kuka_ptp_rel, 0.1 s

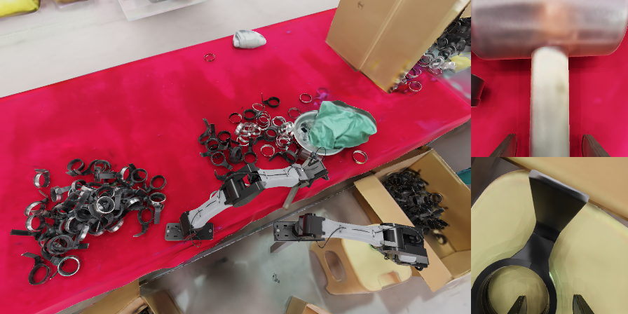R joints -102 168 104 -12 -23 -59, -37 -728 -239, 34 -30 -89, -65 -76 1, 38. L joints -70 137 106 -29 -22 -31, 258 -282 27, 51 -30 -80, -53 -85 -2, 53. Camera -173 36 978, 48 0 -88, -1 -100 0

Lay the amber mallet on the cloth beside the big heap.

R: PTP_REL {A1 0.00, A2 -1.38, A3 -0.20, A4 -0.29, A5 0.17, A6 0.03}
R: GRIP(38.5)
L: PTP_REL {A1 0.00, A2 0.00, A3 0.00, A4 -0.03, A5 -0.08, A6 0.00}
L: GRIP(13.4)
